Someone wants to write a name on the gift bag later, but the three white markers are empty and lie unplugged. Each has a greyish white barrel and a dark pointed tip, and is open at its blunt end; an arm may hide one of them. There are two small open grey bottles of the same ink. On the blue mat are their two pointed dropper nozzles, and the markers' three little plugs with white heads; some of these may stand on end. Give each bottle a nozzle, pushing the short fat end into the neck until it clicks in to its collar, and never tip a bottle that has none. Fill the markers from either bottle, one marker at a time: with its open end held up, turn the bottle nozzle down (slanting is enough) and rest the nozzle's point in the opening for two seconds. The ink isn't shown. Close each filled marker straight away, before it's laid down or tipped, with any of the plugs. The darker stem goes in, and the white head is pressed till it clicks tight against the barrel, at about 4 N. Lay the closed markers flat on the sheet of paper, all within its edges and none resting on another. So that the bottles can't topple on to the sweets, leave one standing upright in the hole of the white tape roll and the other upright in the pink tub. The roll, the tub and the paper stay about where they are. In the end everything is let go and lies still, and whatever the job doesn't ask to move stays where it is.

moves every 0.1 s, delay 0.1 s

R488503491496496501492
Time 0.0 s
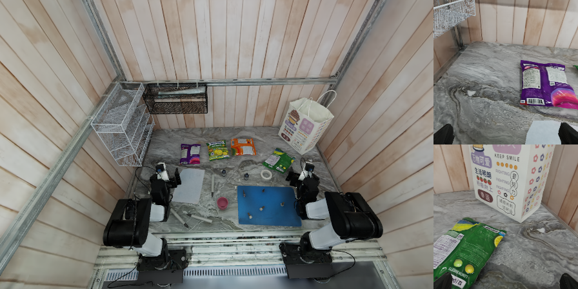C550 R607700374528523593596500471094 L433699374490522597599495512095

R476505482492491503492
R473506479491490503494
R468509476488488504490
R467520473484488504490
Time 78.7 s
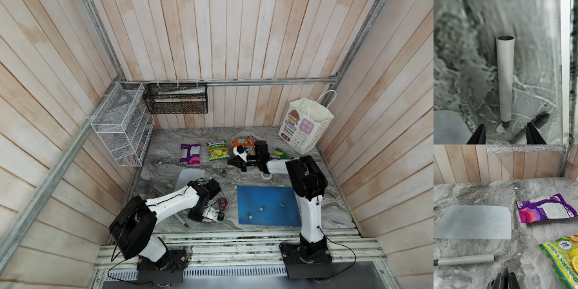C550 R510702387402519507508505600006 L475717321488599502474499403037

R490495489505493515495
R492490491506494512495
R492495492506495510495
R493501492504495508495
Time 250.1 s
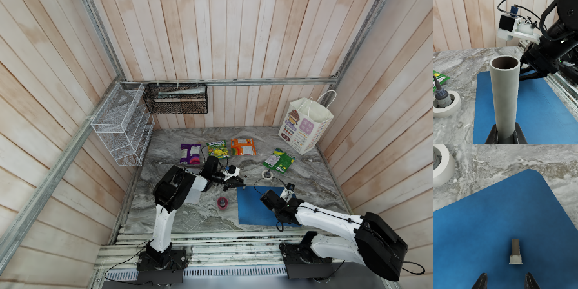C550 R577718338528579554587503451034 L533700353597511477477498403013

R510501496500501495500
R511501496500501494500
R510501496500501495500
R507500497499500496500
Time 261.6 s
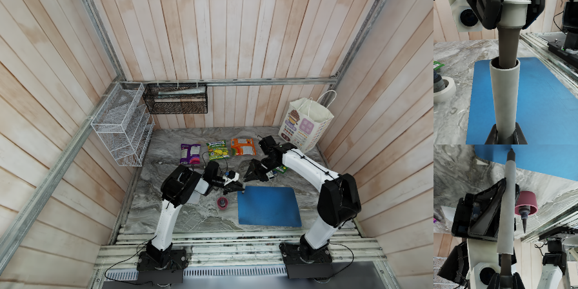C550 R531690353434574488521503402013 L533711353597511477477498403012

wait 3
R501503501
R500506501
R500508501
R500510501
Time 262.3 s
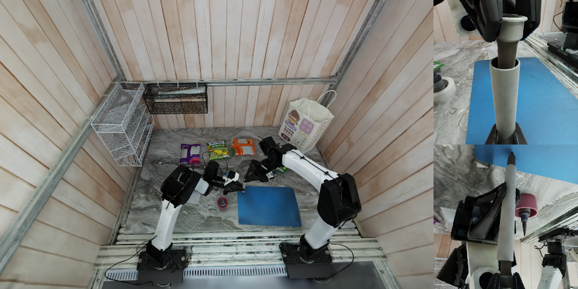C550 R531692353434574488521503402013 L533711353597511477477498403012

R500507501
R500505501
R500503501499500500518
R500503501499500500518
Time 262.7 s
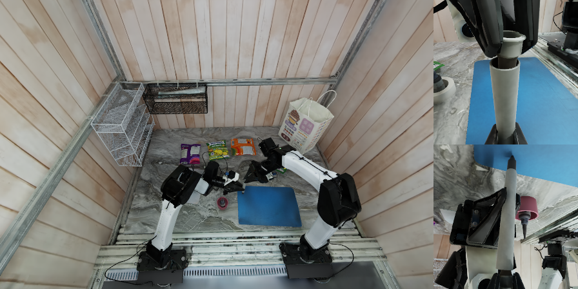C550 R531693353433574488521504402014 L533711353597511477477498403012

R500503501499500500516
R500502500
R500502500
R499503500
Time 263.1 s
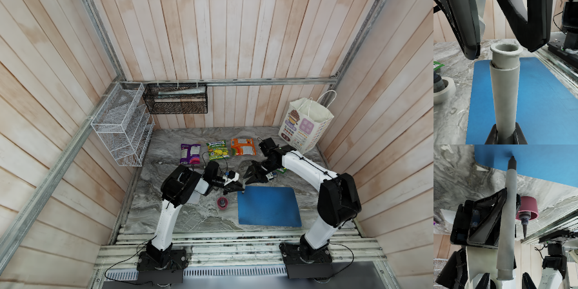C550 R531693353433574488521504402029 L533711353597511477477498403012

R499496500
R499490500
R500488500
R499486501
R499490501497500499500
R499493500495500498500
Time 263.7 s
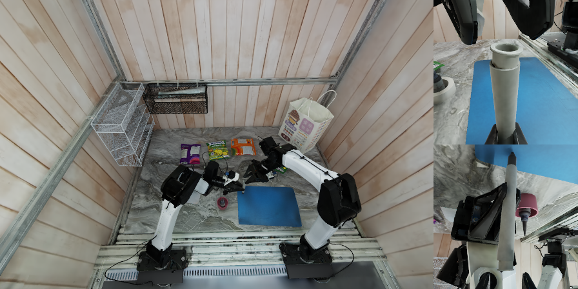C550 R531691353433574488521503402029 L533711353597511477477498403012

R499495500495500498478
R500497499496500498478
R500497498498500499488
R500496499
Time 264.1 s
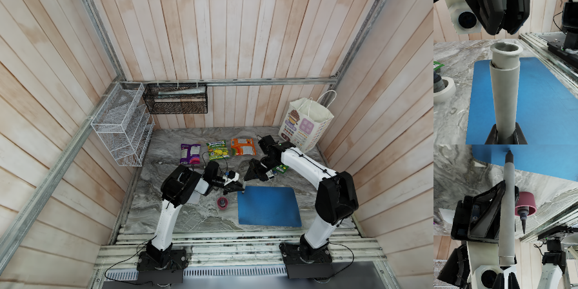C550 R531690354434574485521499402006 L533711353597511477477498403012

R499496500
R499496500
R500498501
hold
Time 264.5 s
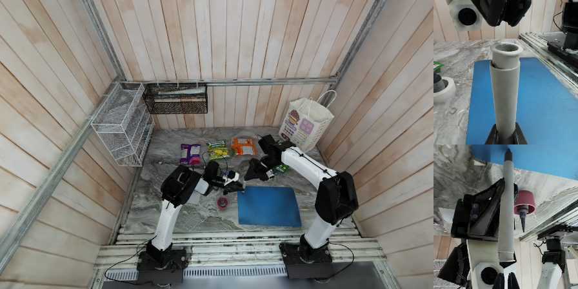C550 R531689354434574485521499402006 L533711353597511477477498403012

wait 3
R500504500
R500507500
R500509500
R500512500
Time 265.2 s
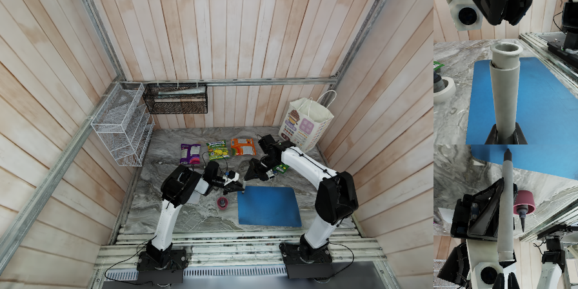C550 R531689354434574485521499402006 L533711353597511477477498403012

R505524498497501495500
R510534496495501491500
R515540495495501487500
R519543493494501485500
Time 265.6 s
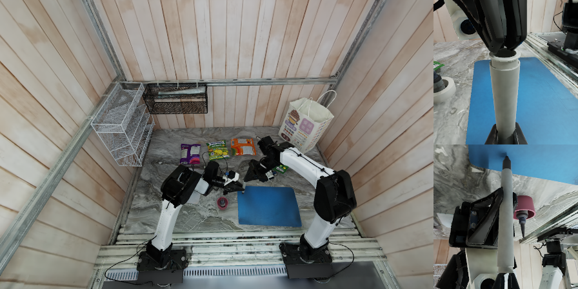C550 R532693354436575484521497402006 L533711353597511477477498403012

R524548490493501482500
R529557487491501477500
R529556487491501477500
R529555487492501477500
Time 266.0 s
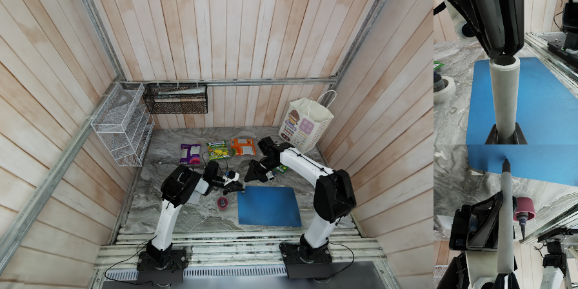C550 R532694354435574484520497402006 L533711353597511477477498403013

R528555487492501477500
R528555487492501477500
R523546490493501481500
R518537492495501486500
R513527494497501490500
R507518496499500493500
R503505497500500497500
R498492499502500501500
R499485499
R499480499
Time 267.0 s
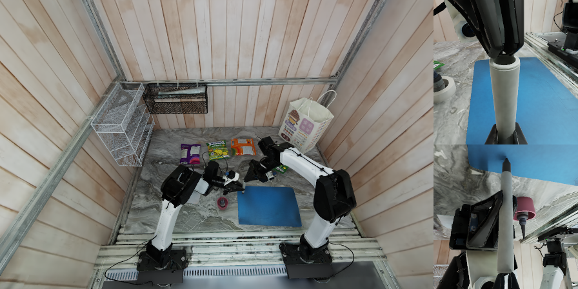C550 R532693354435574484520497402006 L533711353597511477477498403013

R499481499
R500487497
R501493495
R501495495
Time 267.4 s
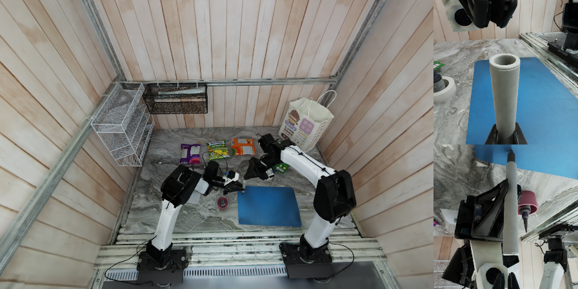C550 R531690355435574484520497402006 L533711353597511477477498403013

R500494496
R500494497
R500494497
R500495498
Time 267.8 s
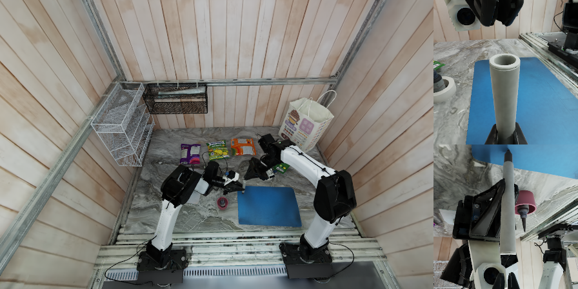C550 R531689354434574484520498402006 L533711353597511477477498403012

R501498498
hold
R501502500
R500503500
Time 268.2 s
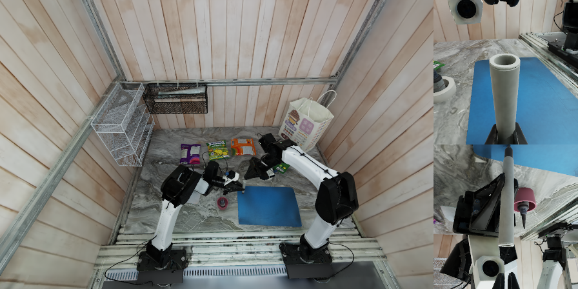C550 R531688354434574486520499402006 L533711353597511477477498403012

R500502500
R500502499
R500502500
R500502499
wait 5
R512492498500505500500 L500496500
R524484495500511500500 L500493500
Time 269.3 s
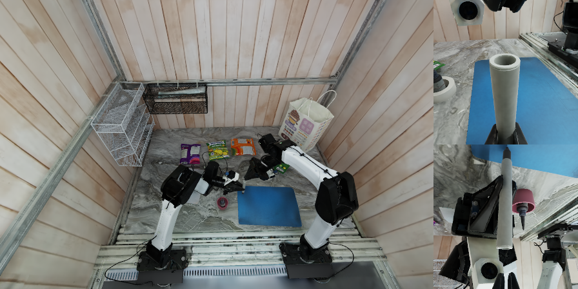C550 R531688353435574485520498402006 L533711353597511477477498403012

R526482495501511500500 L500492500
R533480496501515500500 L500488500
R536484496500516500500 L500485500
R530492496498513499500 L500485500
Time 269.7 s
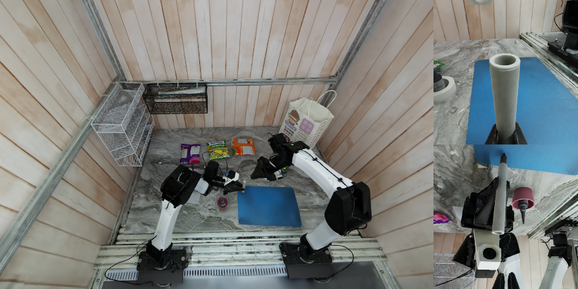C550 R539683352433574494509500400006 L533711353597511477477497403012

R532493502498514499517 L499480501500499500490
R533495507498516500517 L497476502500498501490
R538497510498519500529 L491471503496494504490
R542496512499520500520 L484471504492489508490
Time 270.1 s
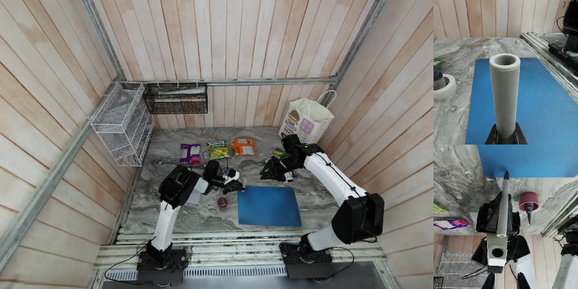C550 R552680353433574506489499401029 L532708353597514479480493402012

R527495509500513500511 L479475504488486511490
R514497505500507500500 L478479505485484513490
R504500501 L477486504483484515490
L475493502481483516490
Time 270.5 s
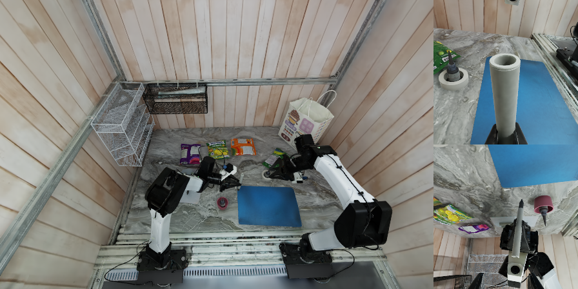C550 R558679355434574514478499402039 L526701355597523492496482402012

L473499501481483516490
L472503501480483516490
L471506501481483516490
L470507501481483516490
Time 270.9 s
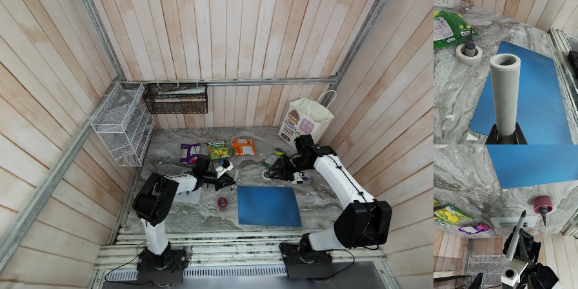C550 R558679355434574514478498402039 L518701357593538503516466407012

L469507500482483516490
L469507500483483516490
L470505500484483517490
L470503501484483517490
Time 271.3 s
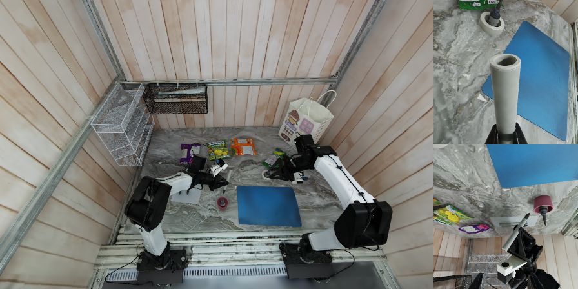C550 R558679355434574514478499402039 L509706357583554509538456419012

L470500504485483517490
L470498506486483516490
L470497506487483517490
L470498504487484517490
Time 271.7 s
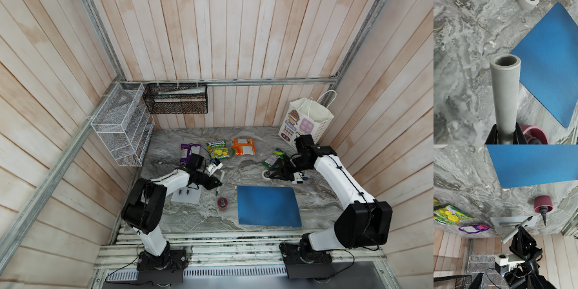C550 R558679355434574514478499402039 L500709358570570512559453434012

L470498504487484518490
L469498504487484518490
L468500503487484519490
L468504502486484519490
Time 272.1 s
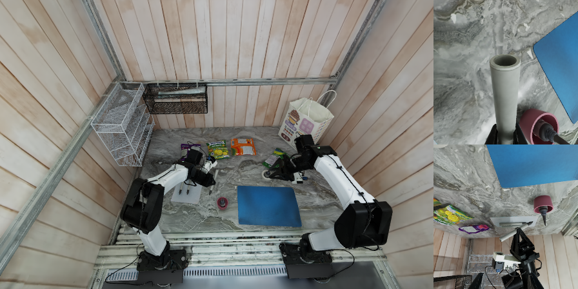C550 R558679355434574514478499402039 L492709360554583513575459449012

L467509501485485520490
L467510500484485520490
L467509500485485521490
L467507500486485521490
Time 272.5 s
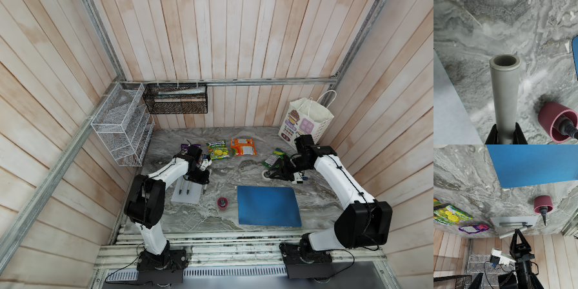C550 R558679355434574514478499402039 L483712362536593507588469464012

L468506502486486521490
L470506504486486522490
L472506506486487522490
L474506504487488521490
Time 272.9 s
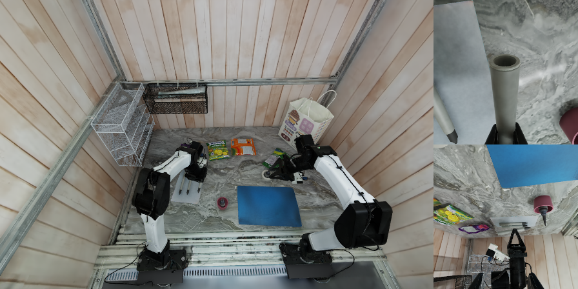C550 R558679355434574514478499402039 L476714366516599499596484478012

L478504499489491517490
L483505494492493512490
L487505493494495508490
L490506494495495506490
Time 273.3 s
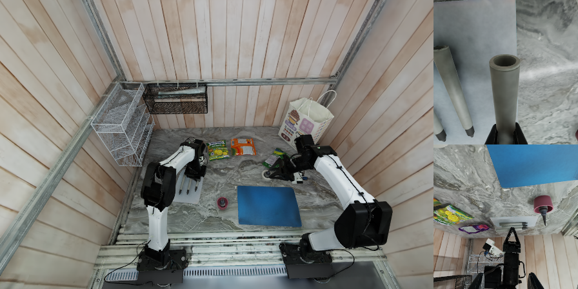C550 R558679355434574514478499402039 L472717367504600493599494484012

L492507496496496505490
L493508497497496504490
L494507499497496504490
L495506499498497503490
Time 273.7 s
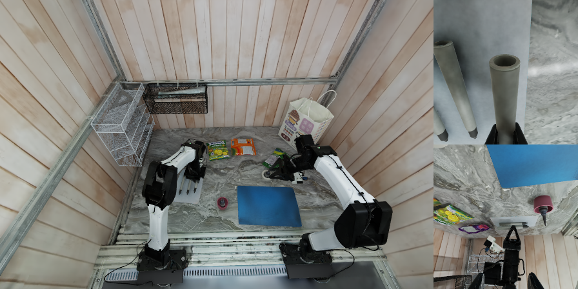C550 R558679355434574514478499402039 L470719367501600490599497485012

L496505499498497503490
L496501500499497502490
L497500500499497501490
L497500499499497501490
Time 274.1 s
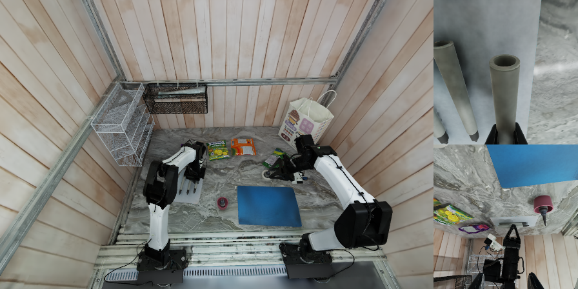C550 R558679355434574514478499402039 L469721366500599489599498486012

L498499499
hold
hold
hold
hold
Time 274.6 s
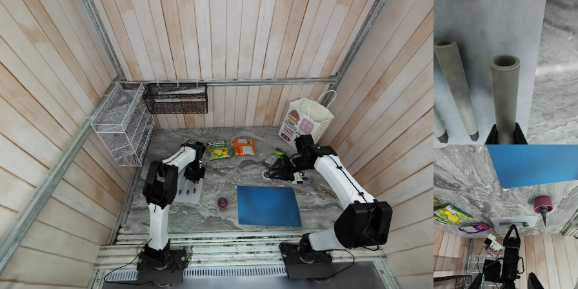C550 R558679355434574514478499402039 L469721367500599489599499488012

hold
hold
hold
hold
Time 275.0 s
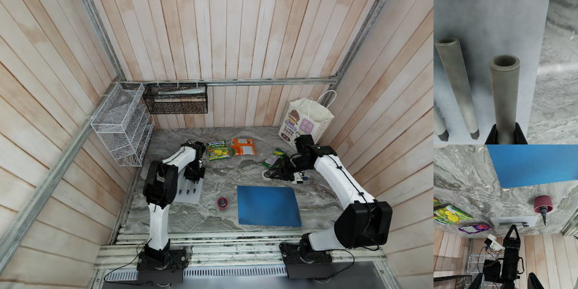C550 R558679355434574514478499402039 L469721366499599488599499489012

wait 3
L499505501
L498509502
L498509502
L498511501
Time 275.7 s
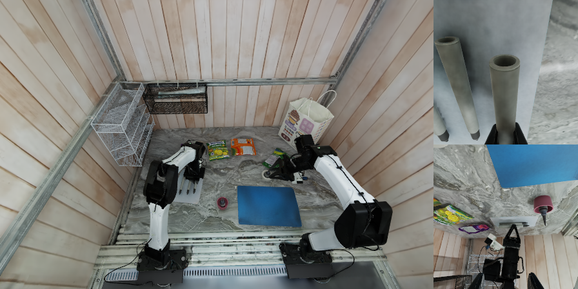C550 R558679355434574514478499402039 L469722366499599488599499489012

L498511500
L499511499
L498512497
L498513496
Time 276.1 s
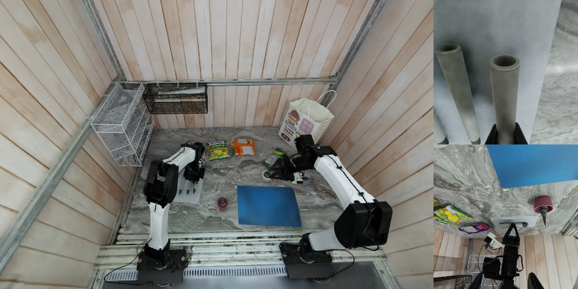C550 R558679355434574514478499402039 L468723367500599489599499490012

L498513495
L498514496
L499511497
L499509498
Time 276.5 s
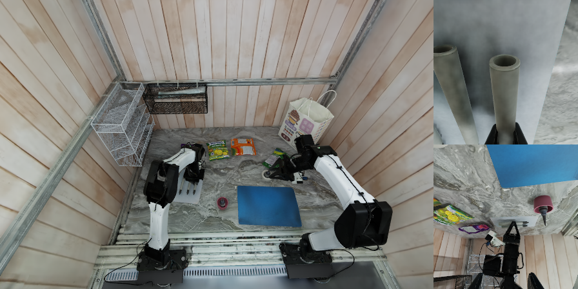C550 R558679355434574514478499402039 L468725367499599489599499490012

L499507497
L499506497
L499506496
L499506496
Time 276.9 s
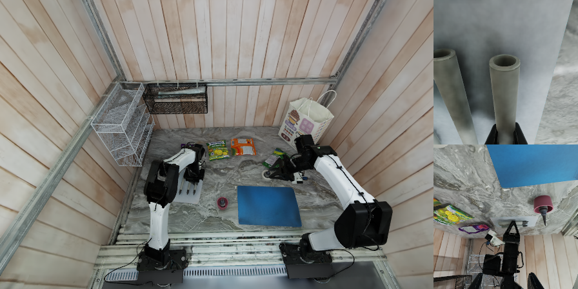C550 R558679355434574514478499402039 L468726367500599489599499490012

L499505497
L500502499
hold
hold
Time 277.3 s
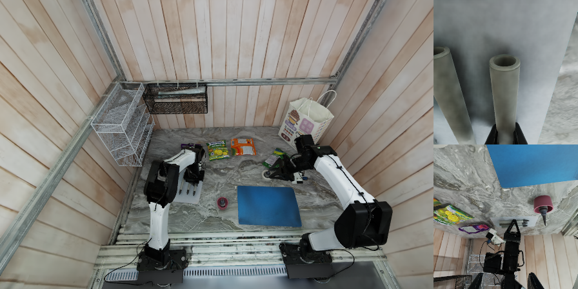C550 R558679355434574514478499402039 L468727366499599489599499489012

hold
hold
L500500500500500500514
L500500499500500500512
L500500500500500500511
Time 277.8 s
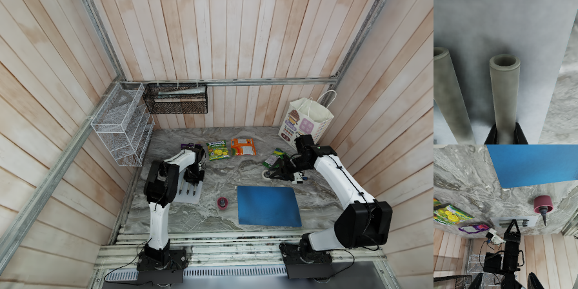C550 R558679355434574514478499402039 L468727366499599489599499489024

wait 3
L500488500
L500476499
L498464505506500499500
L497453514512500497500
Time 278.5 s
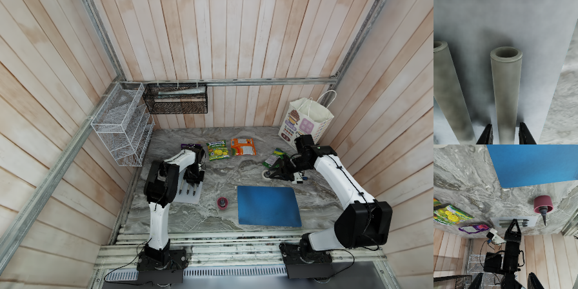C550 R558679355434574514478499403039 L467726365499599487599500489024

L488448518519500495506
L478448520524500494506
L469454516525500496509
L467460515526501497506
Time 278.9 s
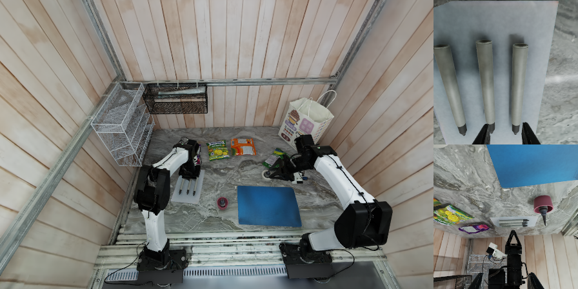C550 R558679355434574514478499403039 L461712368503600505599497490031

L469463516527502498509
L470464518528502499506
L481471518522502499500
L492479517516502500500
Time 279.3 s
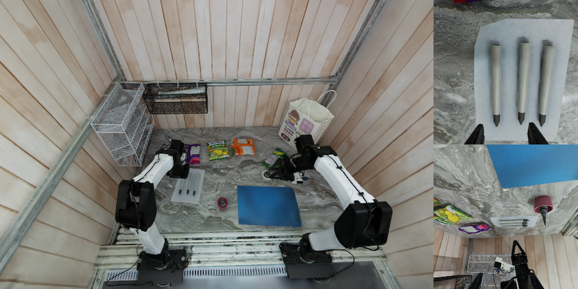C550 R558679355434574514478499403039 L450704369504597525600499491039

L501486515510503500500
L502491510507502500500
L502491507506502499500
L502491507506501499500
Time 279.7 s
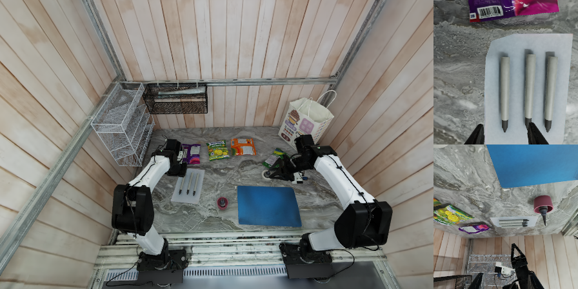C550 R558679355434574514478499403039 L450703371504595530599500489039

L502491505505501499500
L502492504504500499500
L502495502
L502498501
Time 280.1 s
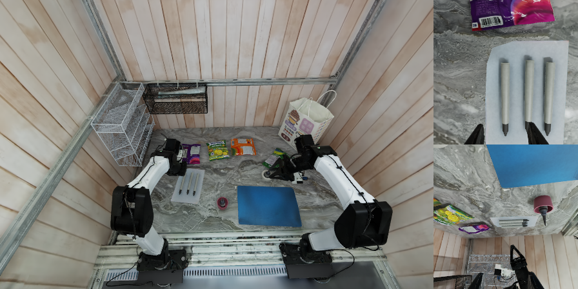C550 R558679355434574514478499403039 L450701372504594534599500488039

hold
hold
hold
hold
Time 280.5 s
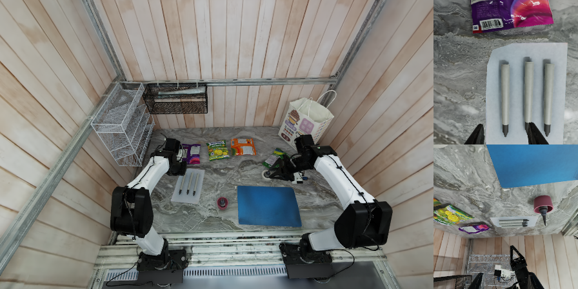C550 R558679355434574514478499403039 L450701373504594534599500488040

hold
hold
hold
hold
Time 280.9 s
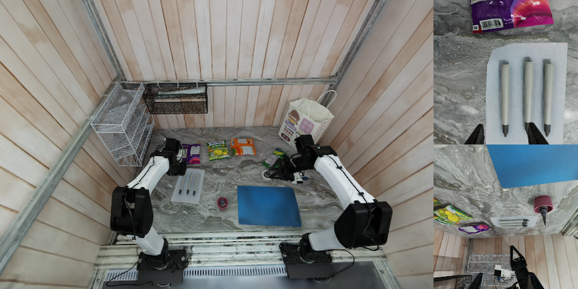C550 R558679355434574514478499403039 L450701373504594534599500488040

hold
hold
hold
hold
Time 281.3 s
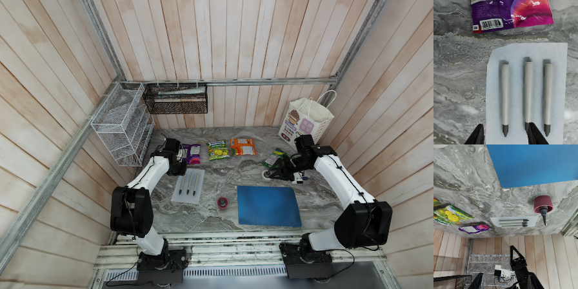C550 R558679355434574514478499403039 L450701373504594534599500488040

done
